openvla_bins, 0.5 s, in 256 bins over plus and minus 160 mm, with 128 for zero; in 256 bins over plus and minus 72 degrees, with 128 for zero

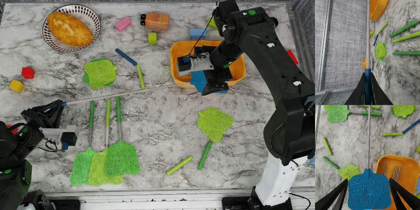R 125 -76 783, -39 43 82, -22 -90 37, 89. L -275 1 752, 46 -70 54, 5 63 78, 12. Camera 850, 2 -36 -93

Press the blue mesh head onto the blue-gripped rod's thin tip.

127 128 128 128 128 128 136 129 128 128 128 128 128 0
